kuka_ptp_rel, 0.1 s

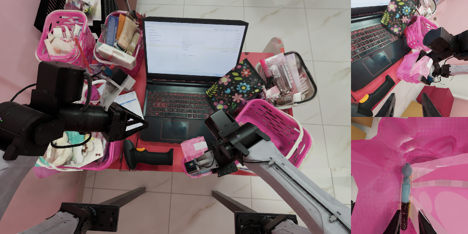R joints 34 96 67 -65 -19 -76, 195 -109 83, -25 23 -94, 92 35 -16, 25. L joints -18 85 88 -64 43 -3, 282 95 286, 13 -76 -64, -50 -60 62, 38. Camera 170 -7 735, 28 3 -96, 4 -100 -2

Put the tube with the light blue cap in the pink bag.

R: PTP_REL {A1 0.05, A2 -0.07, A3 0.04, A4 -0.04, A5 0.05, A6 0.01}
R: GRIP(24.0)
L: GRIP(38.2)
